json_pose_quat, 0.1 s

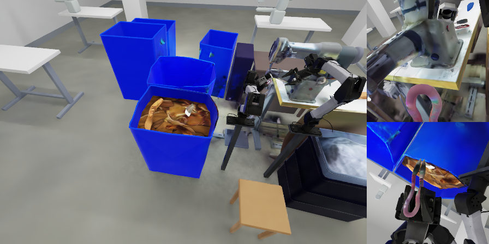R 212 -26 264, 1 80 -60, -81 -35 -48, 59. L 227 83 211, 49 -85 -18, -84 -41 -36, 22. Camera -918 494 951, 65 13 -74, 19 -98 -1
{"right": {"position": [0.212, -0.026, 0.264], "rotation": [0.401, -0.797, 0.407, 0.197], "gripper": 0.059}, "left": {"position": [0.227, 0.083, 0.211], "rotation": [0.213, 0.581, -0.501, 0.605], "gripper": 0.022}}

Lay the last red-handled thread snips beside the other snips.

{"right": {"position": [0.212, -0.011, 0.280], "rotation": [0.416, -0.784, 0.403, 0.222], "gripper": 0.060}, "left": {"position": [0.226, 0.072, 0.220], "rotation": [0.201, 0.544, -0.525, 0.623], "gripper": 0.016}}
